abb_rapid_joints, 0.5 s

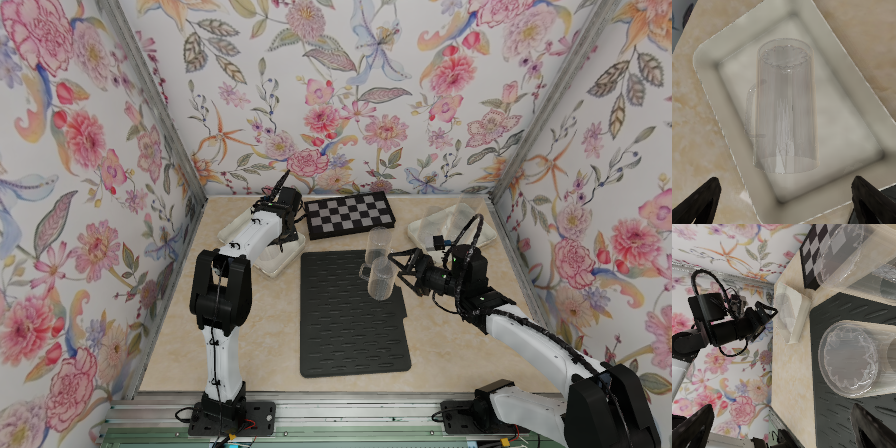R joints 18 68 37 8 -35 63, 308 -103 208, 54 78 -33, 1 -39 -92, 91. L joints -15 118 97 -50 -27 -33, 469 259 116, 40 37 -84, 43 -88 -19, 91. Camera -121 59 901, 64 -1 -77, -1 -100 0
T_ROB_R: MoveAbsJ [17.9,67.9,36.5,7.8,-34.7,62.7], vmax, fine, tool0;
T_ROB_R: g_MoveTo 91.3;
T_ROB_L: MoveAbsJ [-14.8,117.8,96.5,-50.1,-27.0,-33.1], vmax, fine, tool0;
T_ROB_L: g_MoveTo 90.9;

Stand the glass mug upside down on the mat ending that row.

T_ROB_R: MoveAbsJ [17.4,67.5,31.1,32.0,-38.2,84.1], vmax, fine, tool0;
T_ROB_R: g_MoveTo 92.0;
T_ROB_L: MoveAbsJ [-9.7,126.6,94.0,-35.8,-25.0,-28.1], vmax, fine, tool0;
T_ROB_L: g_MoveTo 92.0;
